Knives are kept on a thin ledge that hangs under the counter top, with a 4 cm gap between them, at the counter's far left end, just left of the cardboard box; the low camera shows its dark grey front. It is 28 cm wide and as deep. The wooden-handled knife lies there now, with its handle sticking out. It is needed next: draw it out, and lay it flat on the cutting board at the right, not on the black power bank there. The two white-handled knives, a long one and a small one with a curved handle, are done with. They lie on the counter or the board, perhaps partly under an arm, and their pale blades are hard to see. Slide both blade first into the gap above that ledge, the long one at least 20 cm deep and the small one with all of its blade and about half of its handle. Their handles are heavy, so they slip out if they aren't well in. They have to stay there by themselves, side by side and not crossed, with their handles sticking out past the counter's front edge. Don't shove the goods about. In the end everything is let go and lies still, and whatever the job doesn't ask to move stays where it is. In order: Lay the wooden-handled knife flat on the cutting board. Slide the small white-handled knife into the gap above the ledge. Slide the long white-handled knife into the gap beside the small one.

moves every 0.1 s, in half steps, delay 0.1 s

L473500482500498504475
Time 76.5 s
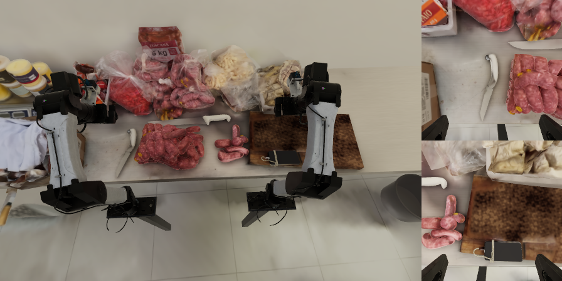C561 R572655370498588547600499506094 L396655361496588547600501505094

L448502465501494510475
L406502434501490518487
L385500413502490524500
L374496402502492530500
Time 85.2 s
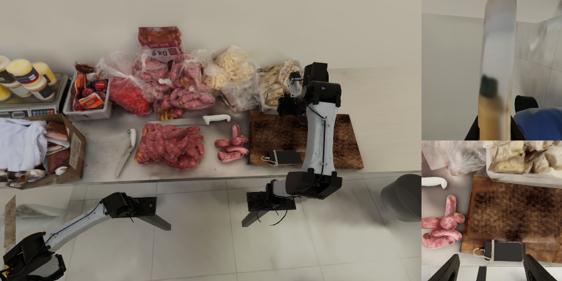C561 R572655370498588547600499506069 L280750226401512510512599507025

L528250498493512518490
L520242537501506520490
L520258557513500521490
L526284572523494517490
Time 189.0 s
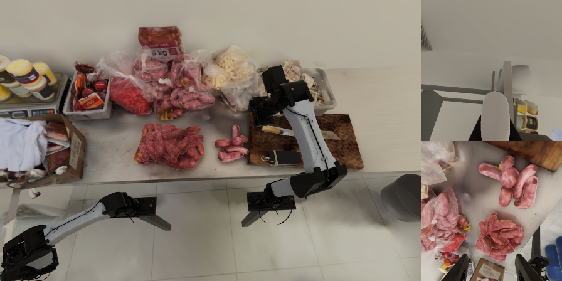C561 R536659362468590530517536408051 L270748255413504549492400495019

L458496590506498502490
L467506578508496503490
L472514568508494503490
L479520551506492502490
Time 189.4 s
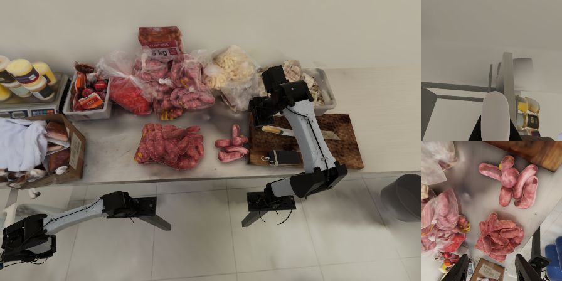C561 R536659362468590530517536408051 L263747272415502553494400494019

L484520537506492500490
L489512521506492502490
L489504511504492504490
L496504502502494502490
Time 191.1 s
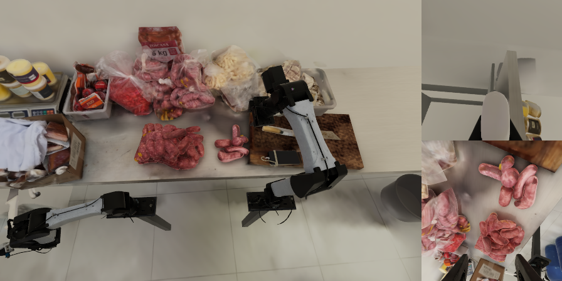C561 R536659362468590530517536408051 L260750280413500550494401490024

L500514500500500498537
L502528500500500494509
L506536502501500490500
L506540502501500488500
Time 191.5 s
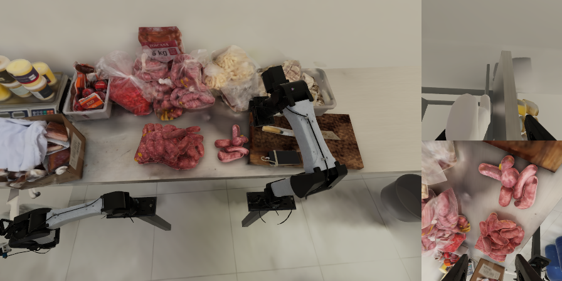C561 R536659362468590530517536408051 L259748280413496549499400490065

L518540497501500486500
L529542492501500486500
L549544481501502484500
L566544474501502484500
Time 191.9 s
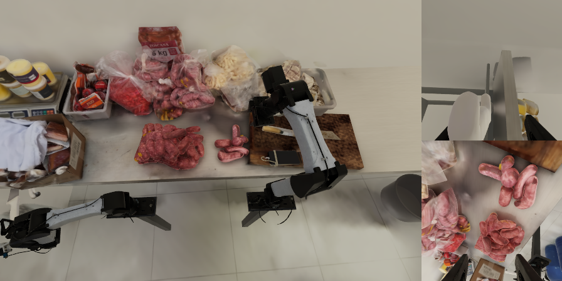C561 R536659362468590530517536408051 L261749280413497549498401490065

L581528459501502484500
L587506451499502488500
L585478455497504492500
L575452459494506498500
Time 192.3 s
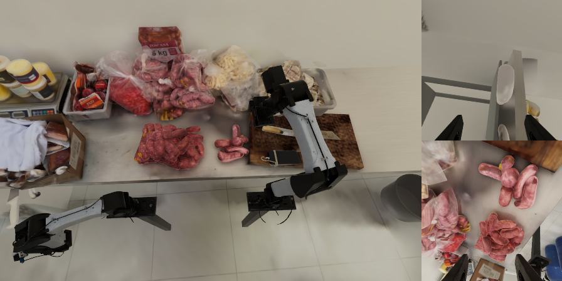C561 R536659362468590530517536408051 L274756273412504547488402486065

L556446469494508502500
L545454481494508504500
L530472496494508502500
L520482505494508502500
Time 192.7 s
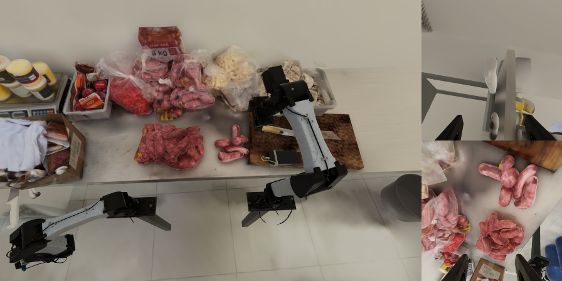C561 R536659362468590530517536408051 L283751267412505547487402486065

L510482505494506504500
L506480502494506504500
L506480500494504504500
L504480500494504504500
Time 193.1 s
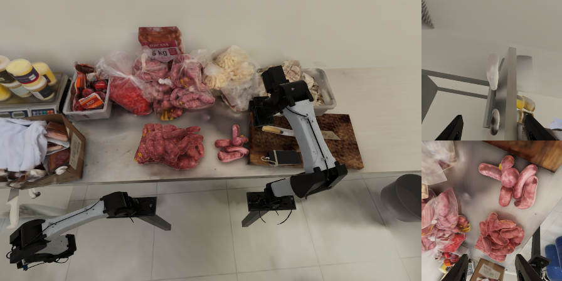C561 R536659362468590530517536408051 L284751268413506549486402487065

L502482498496504504500
L502490498
hold
L504506500
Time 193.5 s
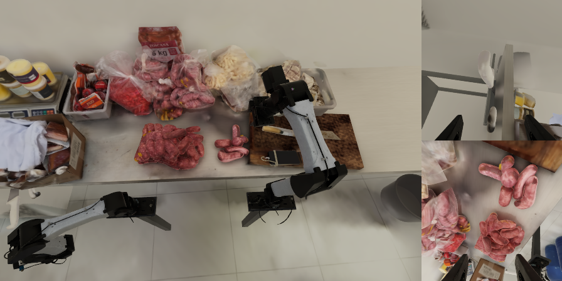C561 R536659362468590530517536408051 L284748268414504550489401490065

L502506502
L500504500
L500504500
L500504500
L500504500
L500504500
L500504500
L500504500
L500504500
L500504500
L500504500
L500504500
L500504500
L500504500
L500504500
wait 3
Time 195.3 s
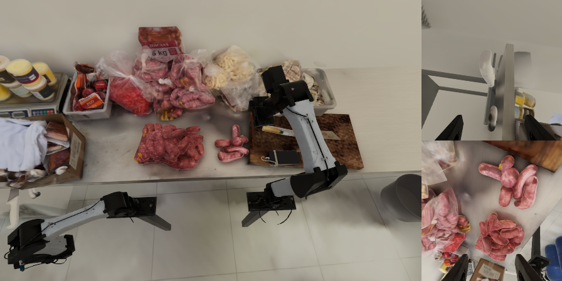C561 R536659362468590530517536408051 L284749268414505550488401489065

hold
hold
hold
hold
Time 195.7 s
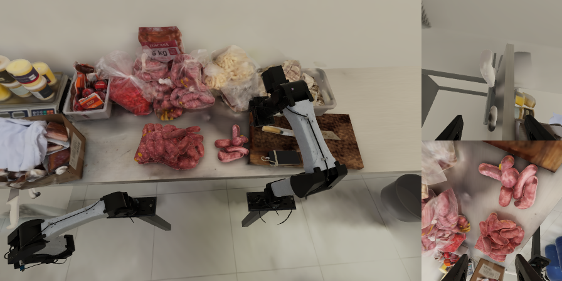C561 R536659362468590530517536408051 L284749268414505550488401489065

hold
hold
hold
hold
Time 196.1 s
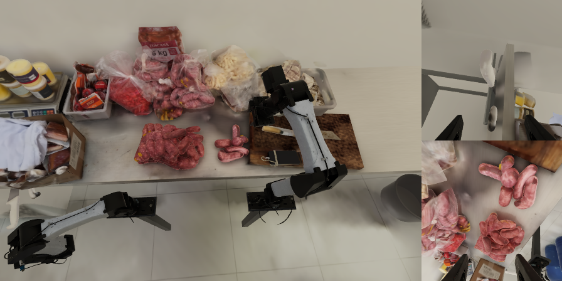C561 R536659362468590530517536408051 L284749268414505550488401489065

done
